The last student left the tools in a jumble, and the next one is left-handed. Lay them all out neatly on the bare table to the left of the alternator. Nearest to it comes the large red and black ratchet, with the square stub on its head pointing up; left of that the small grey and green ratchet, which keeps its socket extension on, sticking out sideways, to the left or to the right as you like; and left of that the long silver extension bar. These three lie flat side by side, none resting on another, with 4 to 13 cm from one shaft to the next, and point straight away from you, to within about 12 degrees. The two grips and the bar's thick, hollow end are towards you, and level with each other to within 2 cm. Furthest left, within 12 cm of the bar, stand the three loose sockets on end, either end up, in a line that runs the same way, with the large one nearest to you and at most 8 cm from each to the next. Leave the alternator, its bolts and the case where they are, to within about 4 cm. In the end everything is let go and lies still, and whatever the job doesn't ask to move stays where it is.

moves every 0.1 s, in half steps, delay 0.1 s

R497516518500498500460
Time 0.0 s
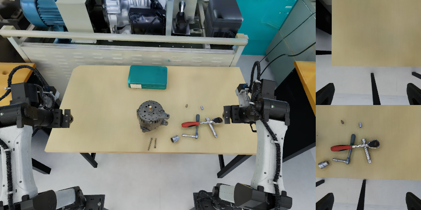C556 R582664347499589545600499503094 L406664342501589546600498501094

R494532538500498500460
R493550558500496500467
R489558575502496500487
R491550572504496500494
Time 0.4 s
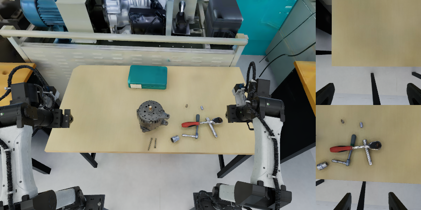C556 R581671353498590543600500506043 L406664342501589546600498501094

R491548572506498500500
R491548574508498500500
R489552575506498502500
R487558575506498500500
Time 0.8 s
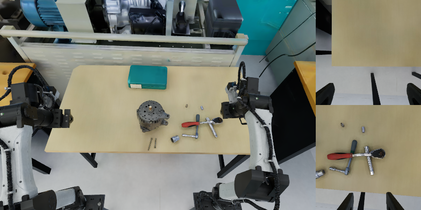C556 R579680363496590543600500509043 L406664342501589546600498501094

R487560575508498500500
R485560571508498500500
R487560573508498500500
R488560577510498500500
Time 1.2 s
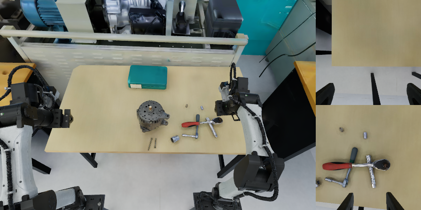C556 R577690372495590543599501511043 L406664342501589546600498501094

R487560575510498500500
R487560575510498500500
R486558577510498500500
R485558575508498500500
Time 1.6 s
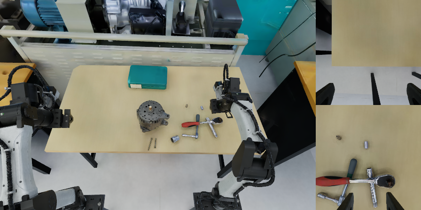C556 R575701382494589545599500514043 L406664342501589546600498501094

R483562571508498500500
R483562569508498500500
R485556567510498500500
R488540551510498502500
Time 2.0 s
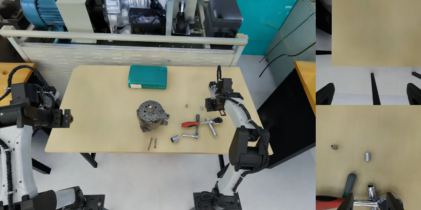C556 R573712391492589546599500516043 L406664342501589546600498501094

R492534540508500502500
R493532530508500500500
R493538524
R493544516
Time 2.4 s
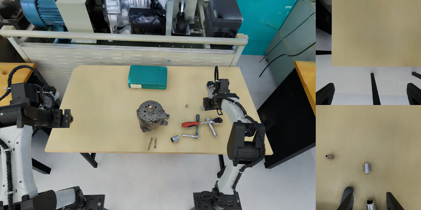C556 R573716396492587549599499517043 L406664342501589546600498501094

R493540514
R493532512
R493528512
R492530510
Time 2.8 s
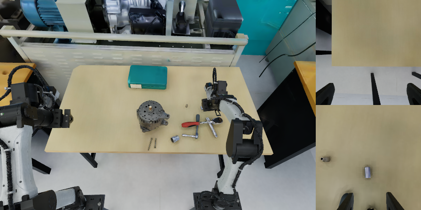C556 R572720397492587549599499517043 L406664342501589546600498501094

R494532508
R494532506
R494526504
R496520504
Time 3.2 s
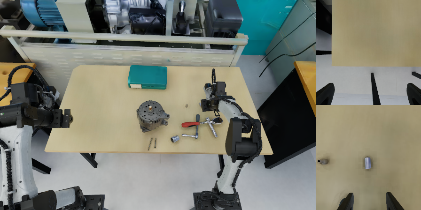C556 R572722399492587549598499517043 L406664342501589546600498501094

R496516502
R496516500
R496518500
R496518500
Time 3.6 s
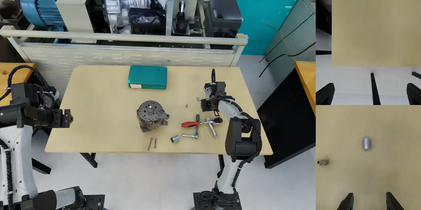C556 R572722399492586550599499517043 L406664342501589546600498501094

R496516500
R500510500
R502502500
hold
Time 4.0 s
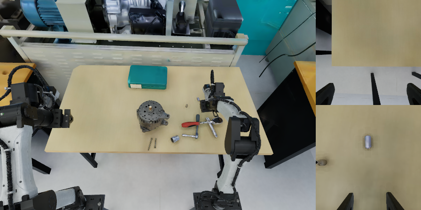C556 R571724399492587549599500517043 L406664342501589546600498501094

hold
R500500506500498500493
R498500510500498500493
R497500514
R497494520
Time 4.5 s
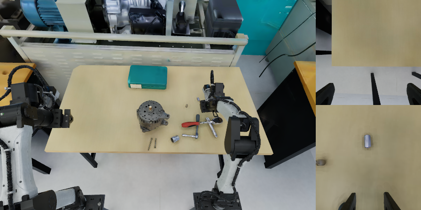C556 R571726399492588547599500517036 L406664342501589546600498501094

R495486528
R496480532506496500500
R493478530506496500500
R493482528
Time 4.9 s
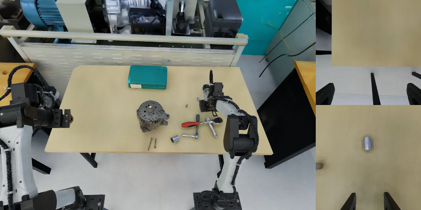C556 R571727401492588548599500517036 L406664342501589546600498501094

R493482526
R493484528
R495484526
R495484524
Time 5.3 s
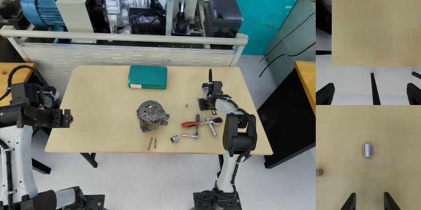C556 R570727404492587549598499517036 L406664342501589546600498501094

R495486522
R493488522
R495488520500496500500
R495490516
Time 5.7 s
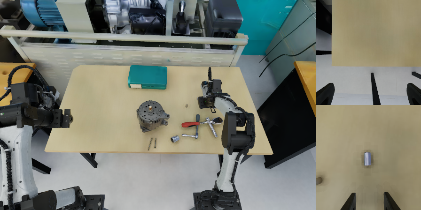C556 R570727408492586550598499518036 L406664342501589546600498501094

R495490516
R495490516
R493492516
R493492516
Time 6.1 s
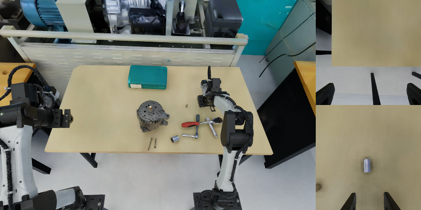C556 R570727410492586550598499518036 L406664342501589546600498501094

R493494514496496500500
R495494514
R495494514496496500500
R495494512
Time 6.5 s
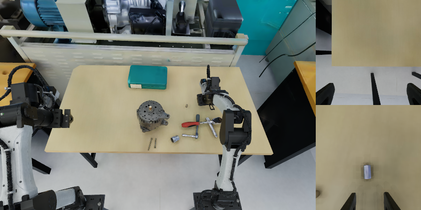C556 R569728413491586550598499518036 L406664342501589546600498501094

R493494514498494500500
R493496514498494500500
R491494514498494500500
R491496514496494500500
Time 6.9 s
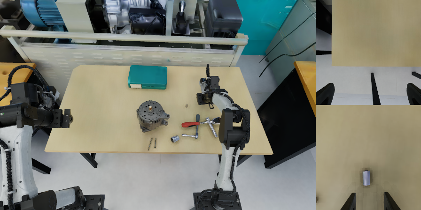C556 R569729415491586550598499518036 L406664342501589546600498501094

R491496514496494500500
R493496512498494500500
R492500508496494500500
R492500510496494500500
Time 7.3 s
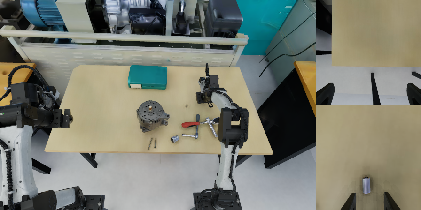C556 R568730417491586550598499519036 L406664342501589546600498501094

R493500512498494500500
R492502510498494500500
R492504508
R492502510
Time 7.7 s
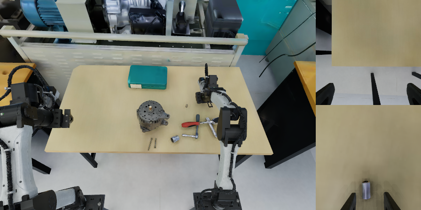C556 R568732418491587549598499519036 L406664342501589546600498501094

R492502510
R492500510
R492498510
R495500512504494500500
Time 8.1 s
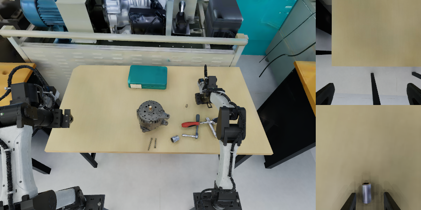C556 R568735418491587548598500519036 L406664342501589546600498501094

R495502512504494500500
R495506512504494500500
R494510510
R494516506
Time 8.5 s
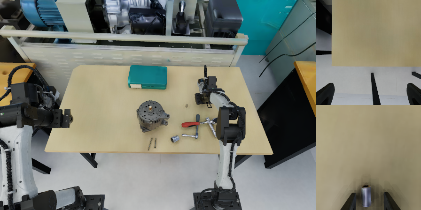C556 R568735419491587549598499519036 L406664342501589546600498501094

R494520504
R494524500
R494530496496494500500
R496534494496494500500
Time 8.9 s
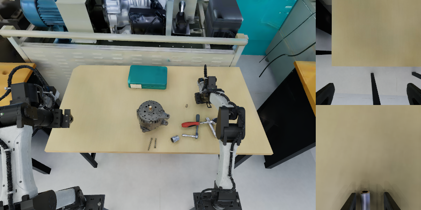C556 R568735421491585551598499519036 L406664342501589546600498501094

R494534490494494500500
R493534488492494500500
R500500500500500500500
hold
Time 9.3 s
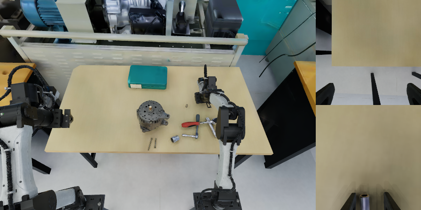C556 R568735422491584553598499519036 L406664342501589546600498501094

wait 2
R498502500500498500464
R498502500500498500464
R498502500500498500486
R498502500500498500489
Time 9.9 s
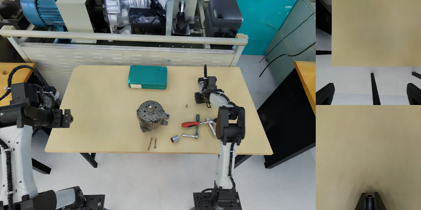C556 R568735422491584553598499519011 L406664342501589546600498501094

R498502500500500500489
R498502500500500500489
R500476500
R500450500
R479418485504498500490
R461388472510496500490
R444380457516494501490
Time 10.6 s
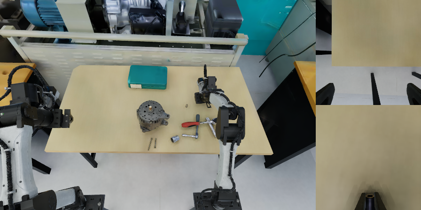C556 R566734420490585552598499520011 L406664342501589546600498501094

R437382445522496501490
R443398447526498503490
R463418470526502503490
R469424473526502503490
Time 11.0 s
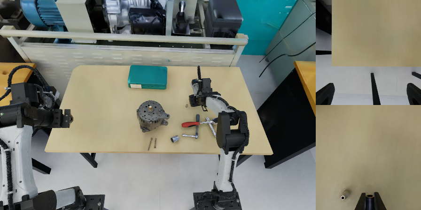C556 R555725408487583554597498526011 L406664342501589546600498501094

R469422469530502505490
R462418454530502505490
R467414472530502505490
R467410474532502506490
